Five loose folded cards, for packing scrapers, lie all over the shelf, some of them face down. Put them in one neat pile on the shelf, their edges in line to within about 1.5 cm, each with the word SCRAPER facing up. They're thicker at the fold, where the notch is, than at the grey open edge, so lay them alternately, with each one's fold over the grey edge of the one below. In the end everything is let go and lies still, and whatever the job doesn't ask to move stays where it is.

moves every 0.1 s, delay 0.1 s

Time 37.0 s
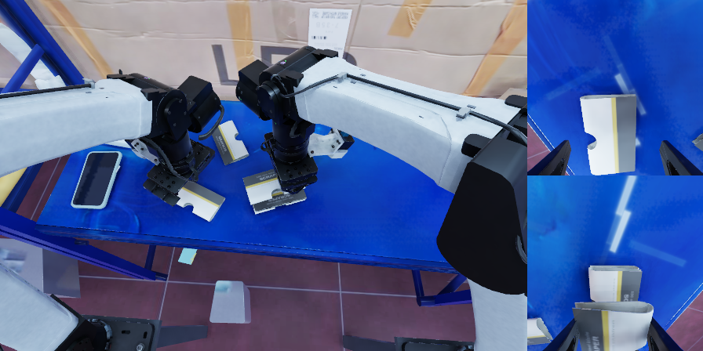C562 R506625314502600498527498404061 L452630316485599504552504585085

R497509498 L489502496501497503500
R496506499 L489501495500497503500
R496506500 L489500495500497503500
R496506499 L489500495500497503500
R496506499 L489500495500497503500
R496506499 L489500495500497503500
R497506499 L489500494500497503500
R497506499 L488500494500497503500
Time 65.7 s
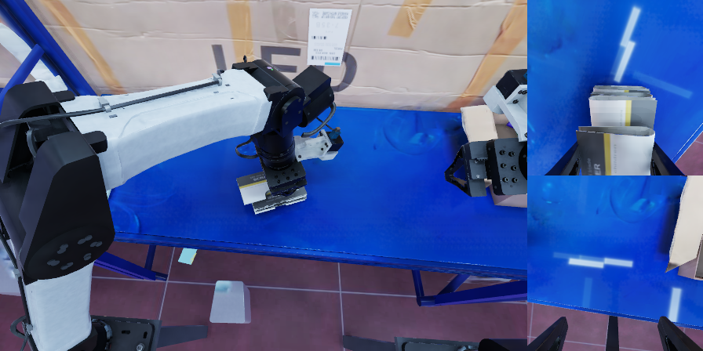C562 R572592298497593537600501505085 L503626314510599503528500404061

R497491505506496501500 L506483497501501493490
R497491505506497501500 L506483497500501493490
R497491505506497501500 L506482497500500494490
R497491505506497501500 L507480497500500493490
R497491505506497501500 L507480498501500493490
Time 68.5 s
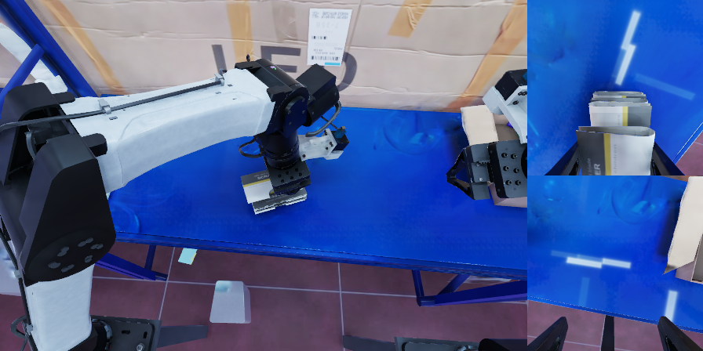C562 R573592297497593537600500508085 L506625315512599505525501403061

R497493506505498501500 L508506499
R497493506505499502500 L506505499499498501490
R498493506505499502500 L505500500
R497493506505499502500 L505497500
R497493506505499501500 L505495500500498497490
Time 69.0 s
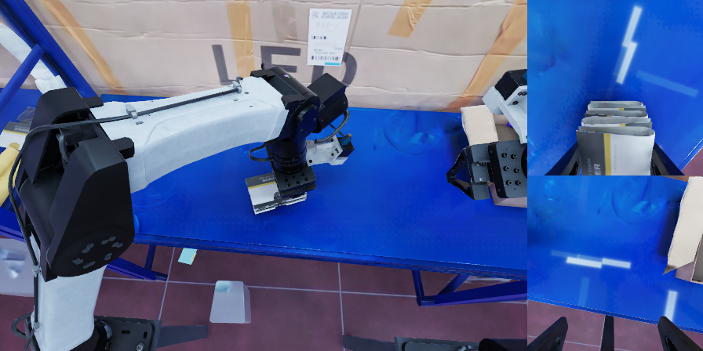C562 R573592297497593537600500509085 L507629314509600505524502403061

R497493506505498501500 L505496500500498497490
R497493506505499502500 L505496500499498497490
R498493506505499502500 L504496499
R497493506505499502500 L504496499
R497493506505498501500 L504496499
R497493506505498501500 L504496499
R497493506505498502500 L504496499
R497493506505499502500 L504496499
R497493506505499502500 L504496499
R497493506505499502500 L504496499
R497493506505499502500 L504496499
R497493506505498502500 L504496500
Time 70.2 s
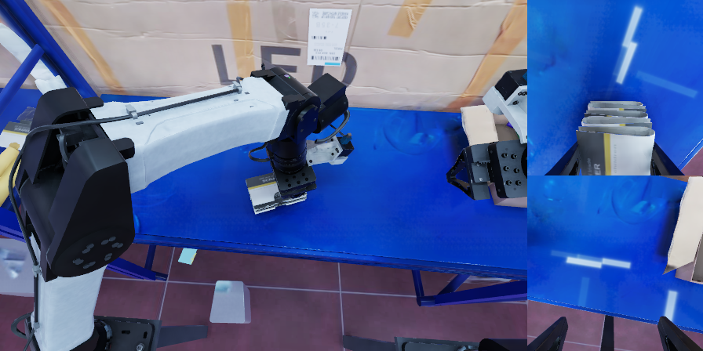C562 R573592297497593537600499509085 L507629314509600504525502403061

R497493506505498502500 L503496500
R497494506504499501500 L502497501
R497495505504499501500 L501497501
R497495505504499501500 L501498501
R498495505504499501500 L501498501
R498495505504499501500 L501497501
R498495505504499501500 L501498501
R498495505504499502500 L501497501
R498495505503499501500 L501498501
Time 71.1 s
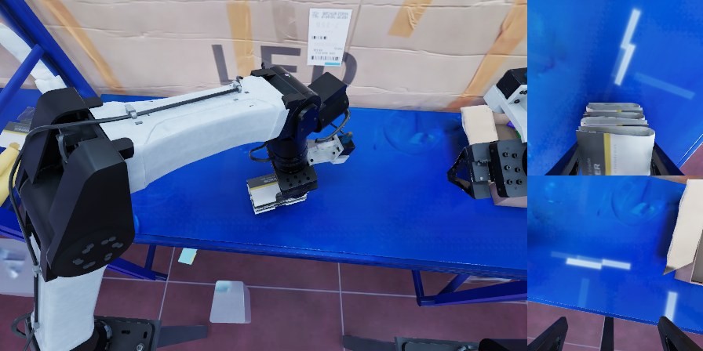C562 R573591298497592539600499509085 L508628314510599504526501403061

R497496504503499501500 L501498501
R497496503502499501500 L501498501
R498496503 L501498501
R498496503 L501498501501501500525
R498496503 L501498501501501500525
R498496503 L500498501501501500518
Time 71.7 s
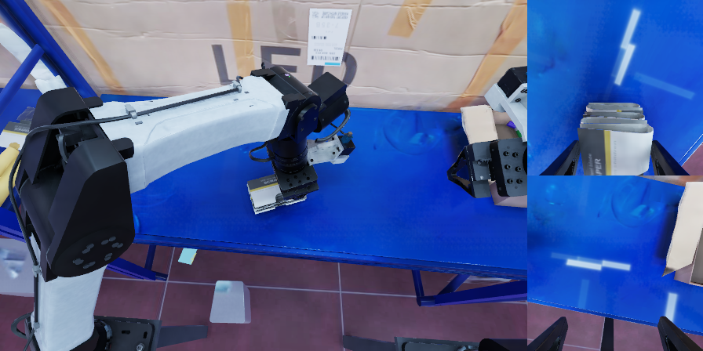C562 R573591298497592539600499509085 L508628314510599504526501403076

R498496503 L500498501
R498496503 L500498501
R498496503 L500498501
R498496503 L500494501
R498496503 L500490501
R498496503 L500482500
R499497503 L498476499
R499497502 L489470498501498500500
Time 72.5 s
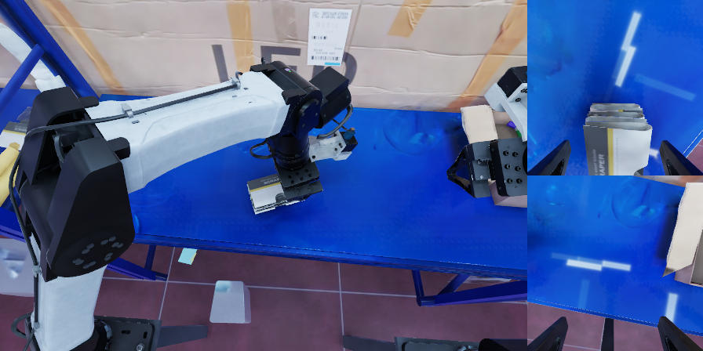C562 R573591298497592540600500509085 L509626315511599504526501403085

R499497502 L481465496501495499500
R499497501 L464461495502489498500
R500497501 L450457494503483496500
R500497501 L431459496505476494500
R500497501 L424464498506471493500
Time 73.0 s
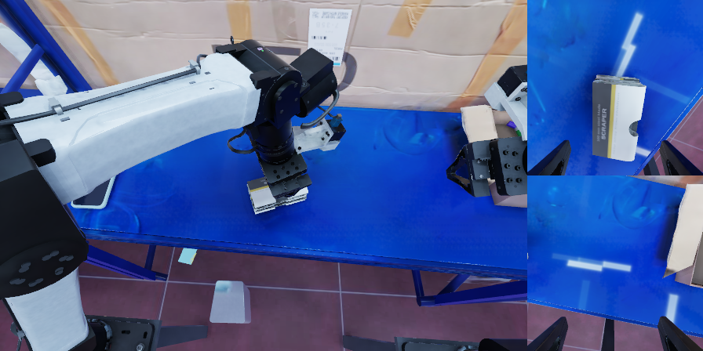C562 R572591299496592540600500509085 L499615312512599506536501407085

R500497501 L418468498508467492500
R500497501 L417468500509465491500
R500497501 L415469500511464491500
R500498501 L413469500511463492500
L416472498511465493500
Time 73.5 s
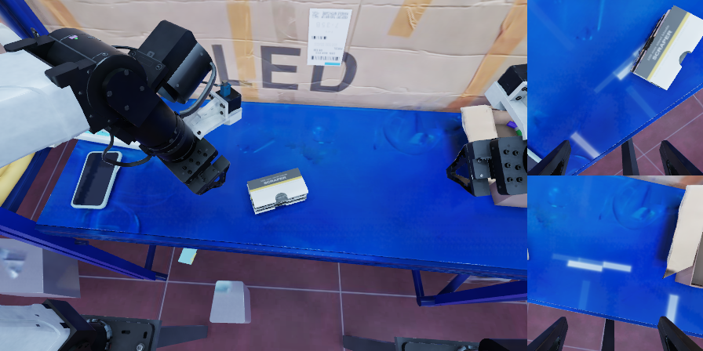C562 R572591299496591540600500509085 L465602311517597519573501432085

L420475497509468495500
L429481494507473496500
L437485493505476497500
L455492491503484498500
L469495492502489499500
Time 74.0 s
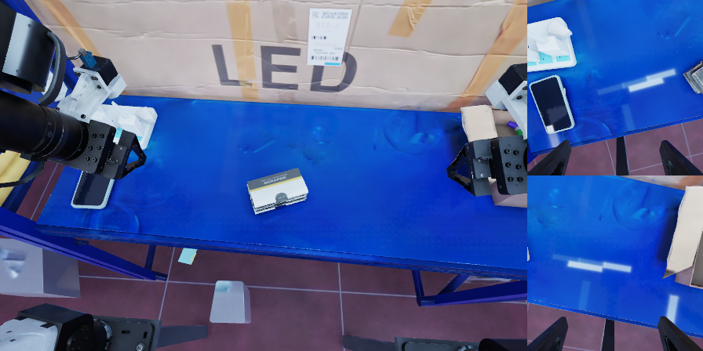C562 R572590299496591541600500509085 L434591312512592538595501469085

L485499493501496499500
L493501494
L497502495
L498502495
L497502495
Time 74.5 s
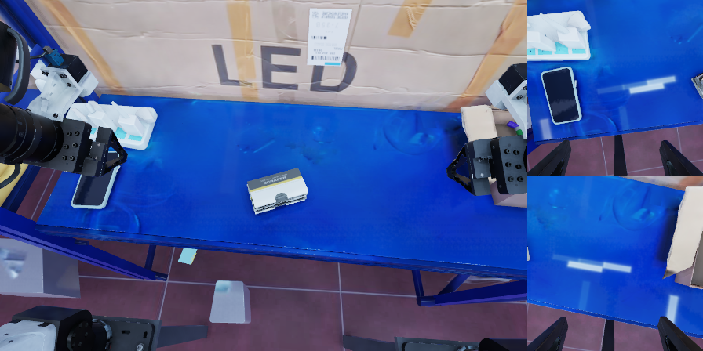C562 R572590299496591541600500509085 L429590311511591539597499476085

L497501496
L497501496
L497501496
L497501496
L497501496
L497501496
L497501496
L497500497
L498500499
hold
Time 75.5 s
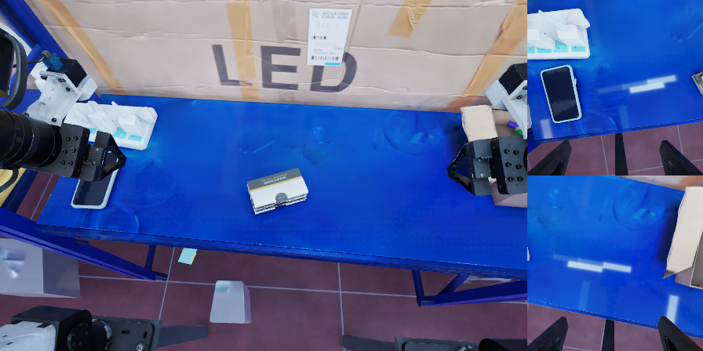C562 R572590299496591541600500509085 L429591310511591539597499475085

hold
hold
hold
hold
hold
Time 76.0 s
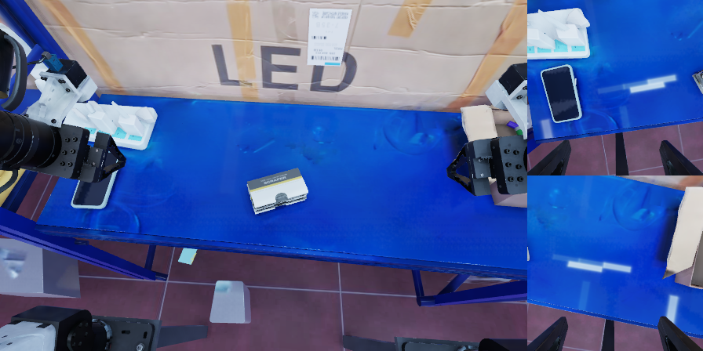C562 R572590299496591541600500509085 L428591309511591539597499475085

L499499502
L499499502
hold
hold
hold
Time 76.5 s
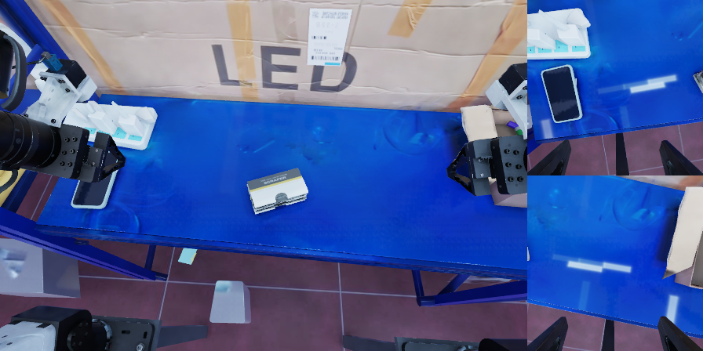C562 R572590299496591541600500509085 L428591310511591539597500475085

hold
hold
hold
hold
hold
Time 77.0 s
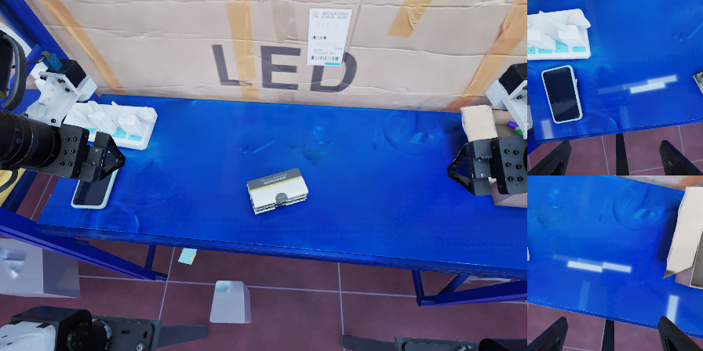C562 R572590299496591541600500509085 L428591310511591540597500475085

done
